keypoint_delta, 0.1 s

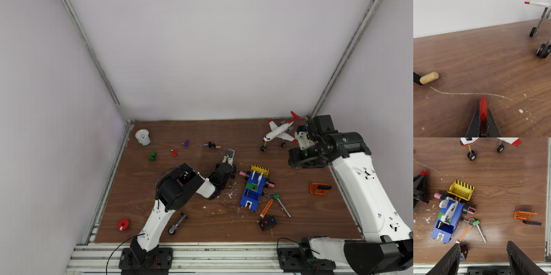R 319 624 385, -1 93 37, 100 1 0, 60. L 91 852 541, 36 33 87, 92 1 -38, 7. Camera 879, -3 77 64, 100 4 0

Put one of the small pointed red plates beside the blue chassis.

R500500500 L501506500496494505509494499
